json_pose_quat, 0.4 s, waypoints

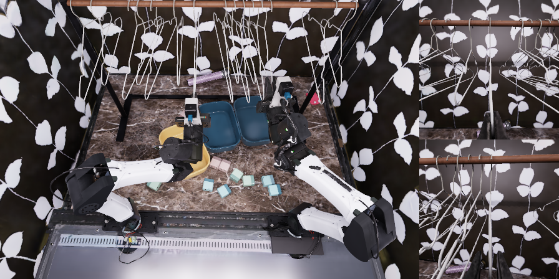R 350 -162 409, 95 14 27, 14 -99 0, 18. L 303 68 384, 95 2 32, 2 -100 0, 4. Camera -170 9 961, 49 1 -87, 3 -100 0
{"right": {"position": [0.350, -0.162, 0.409], "rotation": [0.057, -0.604, -0.044, -0.794], "gripper": 0.018}, "left": {"position": [0.303, 0.068, 0.384], "rotation": [0.007, -0.582, -0.006, -0.813], "gripper": 0.004}}

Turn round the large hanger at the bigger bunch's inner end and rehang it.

{"right": {"gripper": 0.016}, "left": {"rotation": [0.006, -0.582, -0.006, -0.813], "gripper": 0.000}}
